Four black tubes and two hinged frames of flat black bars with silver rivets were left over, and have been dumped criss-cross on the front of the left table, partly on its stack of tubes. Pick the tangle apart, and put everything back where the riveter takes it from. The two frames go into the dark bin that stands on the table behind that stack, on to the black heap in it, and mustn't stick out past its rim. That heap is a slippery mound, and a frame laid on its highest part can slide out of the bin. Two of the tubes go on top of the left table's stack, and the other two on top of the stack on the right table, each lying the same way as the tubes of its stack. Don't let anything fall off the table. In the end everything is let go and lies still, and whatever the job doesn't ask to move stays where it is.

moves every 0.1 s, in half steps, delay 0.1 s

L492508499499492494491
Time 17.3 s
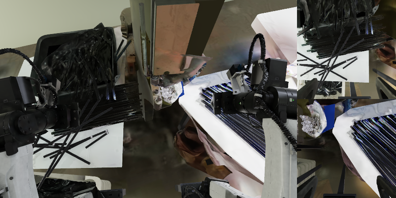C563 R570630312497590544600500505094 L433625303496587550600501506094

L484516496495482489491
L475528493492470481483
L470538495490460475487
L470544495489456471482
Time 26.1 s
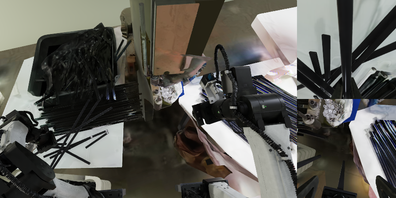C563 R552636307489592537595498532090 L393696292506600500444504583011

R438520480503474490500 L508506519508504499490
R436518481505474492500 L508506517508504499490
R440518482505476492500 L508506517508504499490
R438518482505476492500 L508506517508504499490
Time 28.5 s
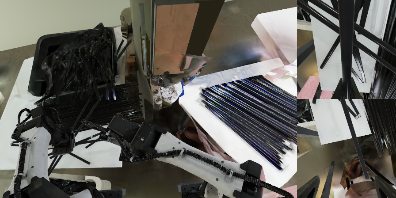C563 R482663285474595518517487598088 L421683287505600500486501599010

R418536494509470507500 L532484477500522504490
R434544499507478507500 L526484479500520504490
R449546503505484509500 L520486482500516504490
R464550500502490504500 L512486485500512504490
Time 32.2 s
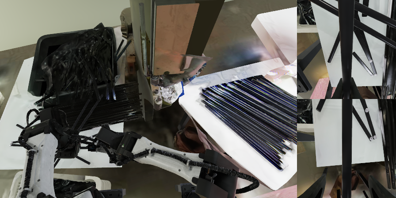C563 R468681285468593517501483598058 L427681284504600499500501600010

R508474497500500500460
R508474497500500502462
R508474497500502502483
R508474497500502502492
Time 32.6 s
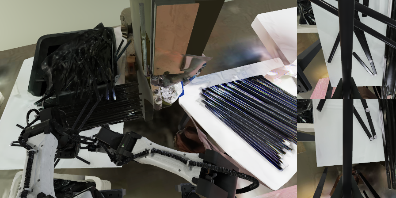C563 R468681285468593517501483598009 L427681284504600499500501600010

R508474497500502502492
R508474497500502502492
R508474497 L500498502500500500524
R508474499 L500498502500500500524
R506476499 L500500502500500500519
R500478502 L502504498
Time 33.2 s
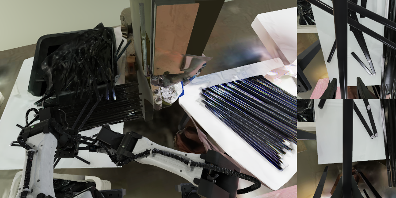C563 R469681284469594516501483599009 L427680284503600500500500600033

R496482504 L502506496
R493482505 L502506496
R522482504 L502476496
R550482503 L502446496
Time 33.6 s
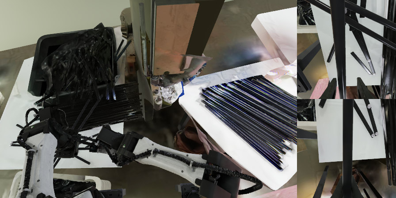C563 R470680284470594516501484599009 L427679284503600500500500600033

R550484505 L502446498
R557486508500502504492 L498464498500490498495
R564494506498502500492 L496482496500480496495
R584498503496504498492 L492486497500472496500
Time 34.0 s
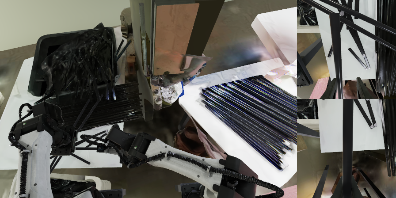C563 R478678283468594516502484599009 L426672285503600501499499600031

R566494503 L492490501500472496500
R566492503498504500492 L492496503500474496500
R570496501496504500492 L496506502501476494500
R589500499494506497492 L496510504501474494500
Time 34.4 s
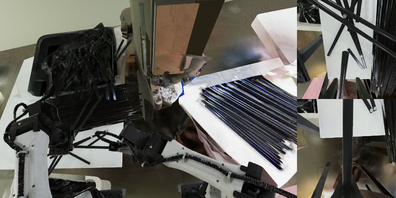C563 R489677283469594516505485599009 L425669286502600502491498600029

R570500499496506498492 L498510504501478494500
R567498497496504496492 L497512506501478492495
R573500495494504495492 L495514508501478492495
R589502493493506493492 L495514512503476492500
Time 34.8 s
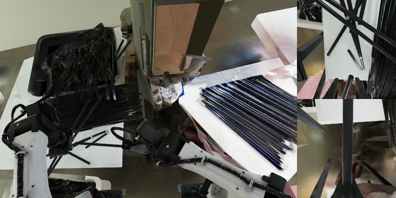C563 R501676283471594515509486599009 L424669285502600502484498599026

R573502495494506495492 L497514512503480492500
R571502491492504495492 L496516516503480492500
R575504492490504495492 L494518518505478492500
R591504491491506493492 L492518519505476492500
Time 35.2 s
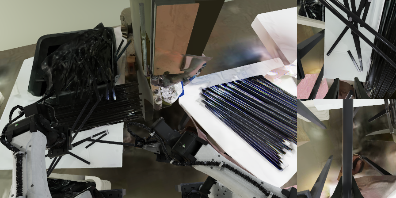C563 R513674283473595515513488598009 L423670285503600502477499597025

R571504489493504493492 L494518518505478492500
R568504485491502493492 L494518518505478492500
R576506486491502493492 L494518519505478492500
R590506487489504493492 L492520519505476490500
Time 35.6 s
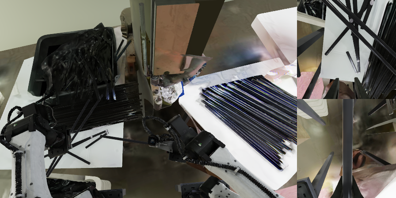C563 R525673283476596515519490598009 L422670286504600503470498596025

R570504485490502495492 L494520519505480492500
R566504481490498495492 L494520519507478493500
R570508479488498495492 L494518519507478493500
R586506481488502495492 L492520517505476490500
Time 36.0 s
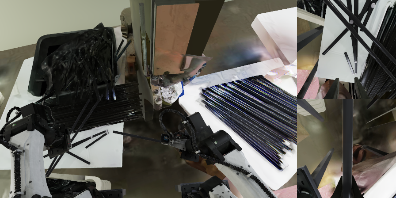C563 R537672283479596515524490597009 L421671287504600505464497593025

R566506481488500497492 L494522516505480490500
R563506478488496497492 L494522518505480490500
R565504478488494499492 L496522518505478492500
R578500482488498499492 L494524518505476490500
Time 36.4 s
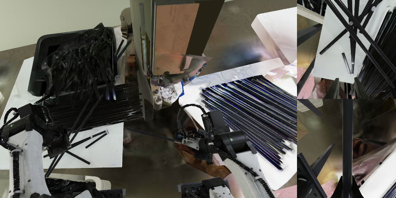C563 R550672283482597514530492595009 L420671287505600506458496591025

R558500484490496499492 L496524516503480490500
R556496486492494499492 L497524514503478490500
R561492492492494501492 L497524514503478490500
R579490496492500499492 L494524516503476490500
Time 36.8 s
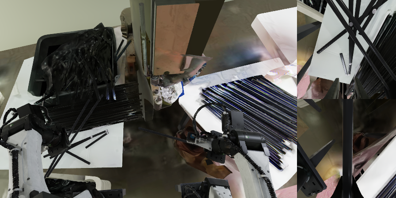C563 R562673281485598512534494594009 L419672288506600508452496588025

R557490498494496501492 L495524514503480490500
R555492496494494501492 L497526514503480490500
R563492496494496501492 L495524514505478490500
R581492498494500501492 L494526516505476490500
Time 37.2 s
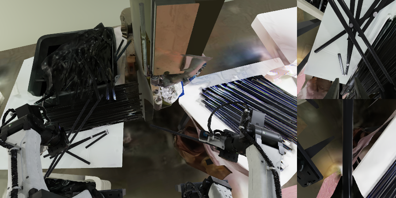C563 R574672282487598512538494592009 L418672289506599509446496584025

R561492498 L497526514503480490500
R560492500496496500492 L499528512501480488500
R568492503496498500492 L497528512501478488500
R584494505496504500492 L495528512503476488500
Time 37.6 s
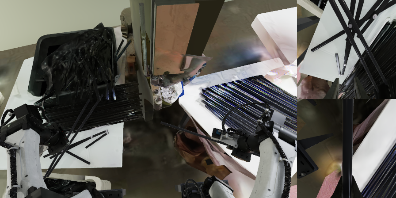C563 R585671282488599512541494591009 L417673290507599510441496580025

R566498503 L497526512503480490500
R568498505496502498492 L499526512503480490500
R575496510498502498492 L499528512503478488500
R593496514498506496492 L497530512503476488500
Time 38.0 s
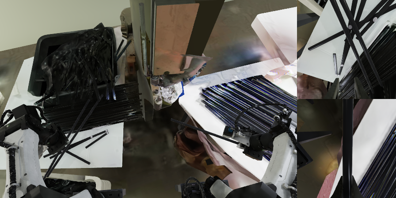C563 R595671283488599512544495590009 L415674291507599511435496576025

R575500510498504498492 L499530510501478488500
R573502513498504498492 L499530510501480488500
R579502516500504498492 L499532510501478488500
R594502522500508498492 L497532510503476488500
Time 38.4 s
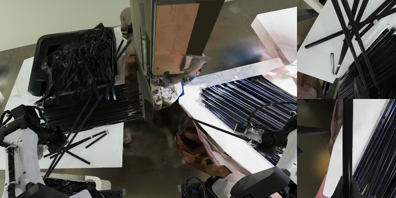C563 R607670286489599513548494588009 L414674291508599513430496572025

R575504516500506498492 L499530510503480488500
R570506521502506500492 L501530508501480488500
R572506527504506502492 L501532508501480486500
R587508535506508505492 L499532508501478486500
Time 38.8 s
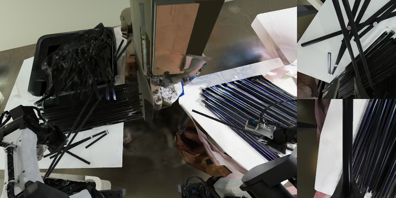C563 R619670289492599515551492586009 L413675292508599514426496567025

R565510529506506505492 L499530508501480488500
R557512534509506507492 L501530508501480488500
R556512544513506509492 L501532508501480488500
R571512557515508510492 L501532508501480486500
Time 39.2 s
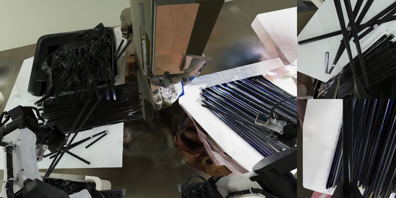C563 R630670295493598518554489584009 L412676293508598515422497562025

R554516544511508511492 L501532506501482486500
R546520545513508513492 L503532506501482488500
R545520553515510514492 L503532508501482488500
R556522564516510516492 L503534508501482488500
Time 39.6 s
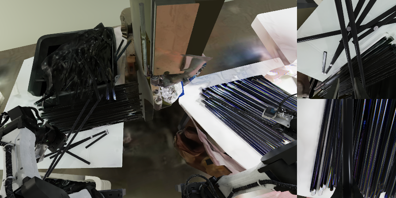C563 R639672303492597524554484582009 L411677294509598516418498558025

R541524548513510515492 L503532506501484488500
R537532548512512517492 L503534506501484488500
R532534545512512517492 L504534504501484486500
R537536550514512518492 L504536504499484486500
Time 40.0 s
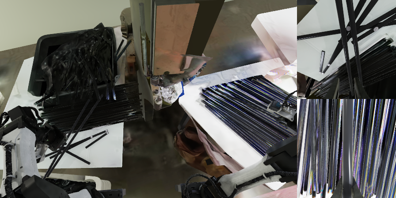C563 R647674311491595530556480580009 L411677294509598517416498554025

R525534535510510517492 L504534504499486488500
R517536528509508515492 L506534505501488488500
R514536524507508513492 L508532505501488490500
R518536524507508511492 L508534505501488488500
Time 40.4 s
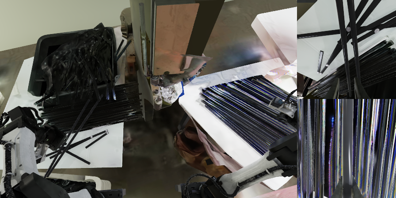C563 R651677316488593534559479578009 L410679295510598518414499552025

R520538522507508511492 L508532505501488488500
R518534518507508509492 L508532505501490490500
R515532514507506509492 L508534503499490490500
R511532513505506509492 L508534503499490490500
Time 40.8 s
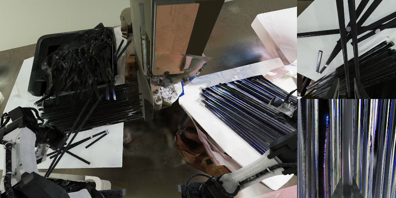C563 R652680318487592536559478577009 L410679295510598518413499550025

R509536511505506509492 L508534503499490490500
R507542509503506508492 L508534503501490488500
R505542507503506510492 L510534503499492488500
R502542504501506512492 L510532503501492490500
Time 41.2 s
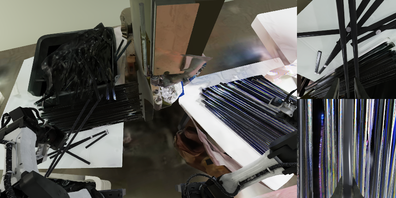C563 R654681319489592538559476577009 L410680295510598518413500549025

R500540502501506512492 L508530501501492490500
R498538500501506514492 L508528501501492490500
R498538500501506514492 L508526501501492490500
R498536500501506514492 L508524501501492490500
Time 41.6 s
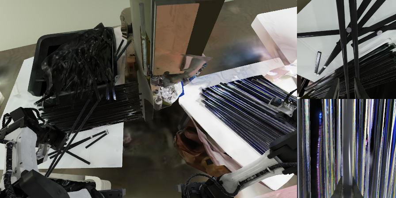C563 R654682320489592538559475577009 L410681295510598518413500549025

R496536500499506514492 L508524501501492490500
R496536500499506512492 L508524501501492490500
R498536500499506512492 L508524501501492490500
R498536498499506512492 L510524501501492490500
R498534498499506512492 L508522501499494492500
R498534498499506512492 L504514502501496494500
R498534498499506512492 L502510502
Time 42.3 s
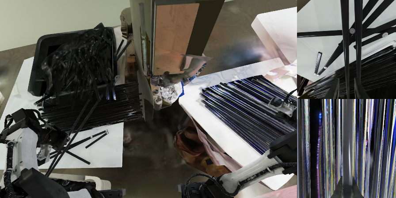C563 R654682320489592538559475577009 L411683295512598518412502547025

R498534498499506512492 L502508502
R498534498499506512492 L504508500
R498532500501506512492 L504508500
R498522500501504508492 L504508500
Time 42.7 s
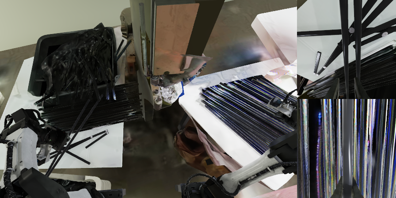C563 R654684320487592538560477576009 L411683296512597519412502547025

R500508498 L504508500
L504508500
L504508500
L504508498
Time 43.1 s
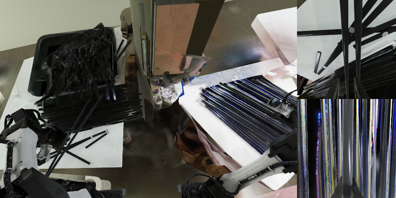C563 R653686320485591538562479576009 L411683296513597519412502547025

L502506498
hold
hold
hold
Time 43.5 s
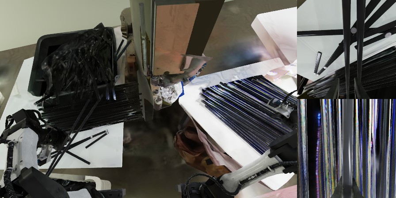C563 R653686320485591539562478575009 L411684296514597519411503546025

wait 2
R500506498495500493492 L504524504
R502510498489500487492 L505544511
R502510498489500487492 L509558515
R505510492489500489492 L506558521
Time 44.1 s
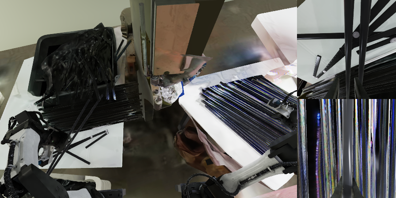C563 R653686320486591540563477575009 L412689295515597518411505545025

R505510494489500489518 L504544524
R503510494489500491518 L504532524506500505500
R503510492489500491514 L502520522506500505500
R495514485484500496500 L502516516
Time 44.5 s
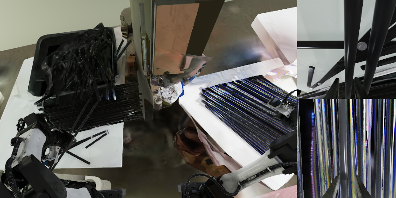C563 R654685321488590542562474574025 L412696296515597518410506544025

R496486479484498496500 L503508512
R498456476484498496500 L503504508
R471448471484496496516 L503500508502504502475
R441446470486492497516 L505500507500504502475
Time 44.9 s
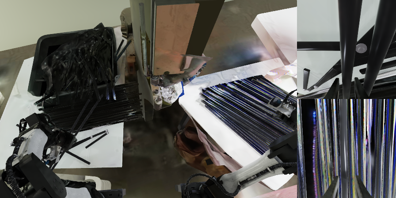C563 R655684320489591540562475574029 L412698297514597519410504543018

R413454465486488499508 L505500507500504502490
R401448470490486495516 L506500505500504502490
R400444476493484491516 L506500505500504502490
R404452478495484489509 L506500505
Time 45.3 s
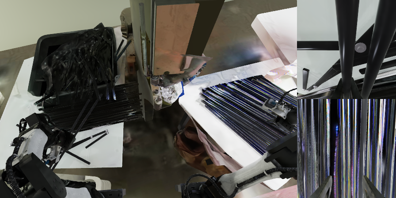C563 R643681316485592535561481577052 L412698297514597520410504543010

R439464486497488488500 L506500505
R445470488497488488514 L506500505
R441472488497488488513 L504500504
R423472482497488488507
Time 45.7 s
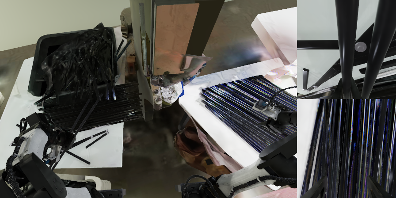C563 R630678313482593533557482580067 L413698298514597520410504544010

R441468488499490486500
R445466488499490486509 L497488494
R441470488499492486509 L495474487
R423476482497490490505 L494462481
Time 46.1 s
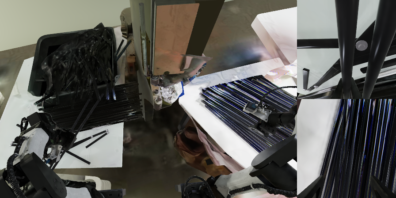C563 R619676311481593532553482583076 L413698298514597519411504545010

R441474486499492490500 L496460481
R445472488499492488506 L494448475502504502490
R439476484499492490506 L489438469504506504490
R420480480497490490500 L488430463504510504490
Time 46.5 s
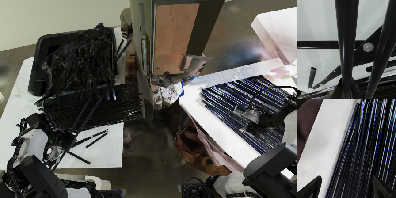C563 R607674309479593531549483585083 L414696295515597517411506545010

R441478484499492490500 L489440473504510504490
R443476484499494490500 L494446475504514504490
R440480482499494490500 L499450474505518507490
R420484478497490492500 L499446470505520507490
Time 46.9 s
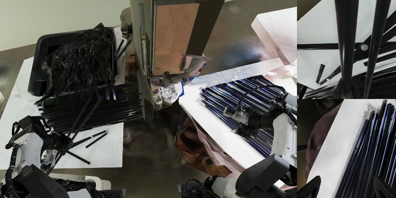C563 R596673308478593530545483588084 L413691291515597517412505548010

R442482482499494490500 L496452476505516507490
R446480482499496490500 L502462480505520507490
R440484478497496492500 L506468484505524507490
R422484476497492492500 L508468485505528507490
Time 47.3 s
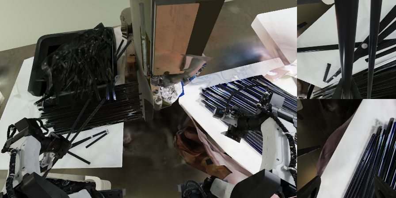C563 R584671306477593529541483590084 L414688289515597517416503554010

R444484478499494492500 L507470487505522507490
R446486476499496492500 L511474487503524506490
R440488474497498494500 L513476487505526507490
R422488472497494494500 L516478486503530506490
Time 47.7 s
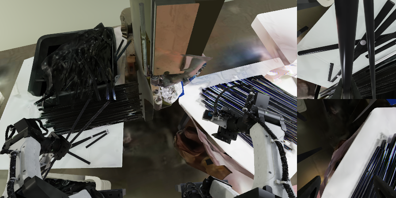C563 R573670304475593528536482592084 L414686288515597518421501562010

R444486478499498492500 L516480486504524504490
R448488477499500492500 L518482486502526504490
R444490476497500492500 L520482484504528504490
R428488475497496492500 L524482486503530506490
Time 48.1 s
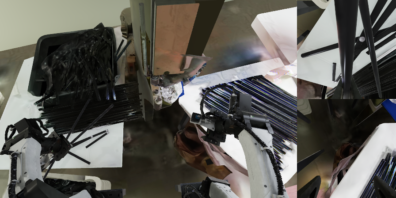C563 R560669302474593525531483593084 L416686288515597518428498569011

R452488481501500492500 L520482486504524504490
R454488481501502492500 L518482486504526504490
R448488481503502492500 L518484486504528504490
R430486481503496492500 L522484486503530506490
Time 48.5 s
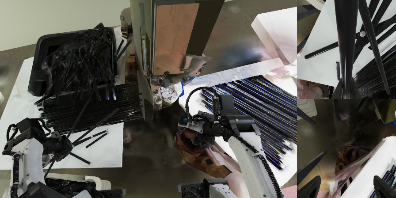C563 R549668299472594522527486595084 L418685287515597517436496576011

R453486485505500492500 L519482488504526504490
R457486492507504493500 L517482488504526504490
R448482495509504493500 L518482486504526504490
R430480495511498495500 L522482486504530504490
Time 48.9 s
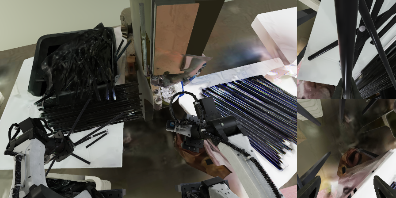C563 R537668294472594517522489597084 L420685287515597517444494583011

R449478505512502497500 L518482486504524504490
R448476513514504497500 L518484486504526504490
R438474516514502497500 L520484486504528504490
R418470512516498498500 L522484486506530505490
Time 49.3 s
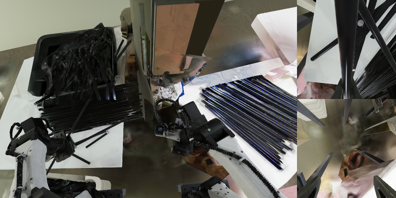C563 R527669290472595514519491598084 L421684287516597517453493588011

R438468520518500500500 L517484488504524504490
R437466522520502502500 L517484488504526504490
R430466519520502502500 L519482488506528505490
R410464515518498504500 L521482488506530505490
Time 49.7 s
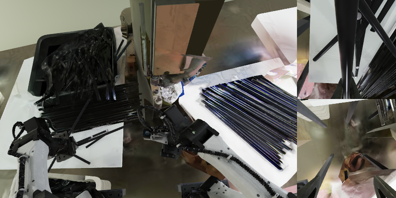C563 R517669288473595512514491599084 L423684286516597516463491592011

R430466517518500504500 L517482488506524505490
R431466521518502506500 L517484488504524504490
R426464517519500506500 L517484488504526504490
R406464513519496506500 L520484486504528504490
